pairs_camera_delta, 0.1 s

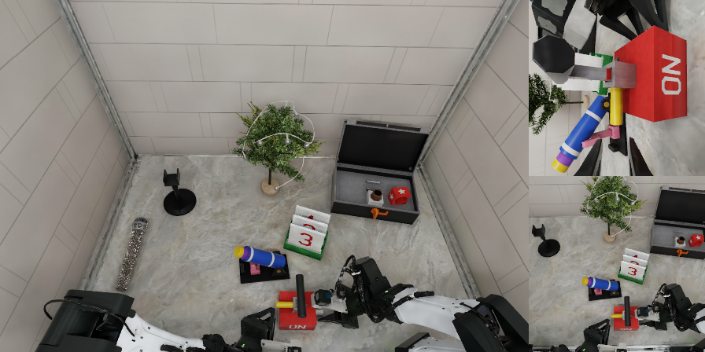R 159 379 861, -72 44 54, -2 77 -64, 37. L 16 353 780, 50 -30 82, -1 94 34, 26. Camera 922, 1 -65 -76

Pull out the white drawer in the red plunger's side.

R: rotation rx=+0.1 ry=+0.0 rz=+0.1 grip=-37 | L: position x=+0 y=+0 z=+0 rotation rx=-0.1 ry=+0.0 rz=+0.0 grip=+1
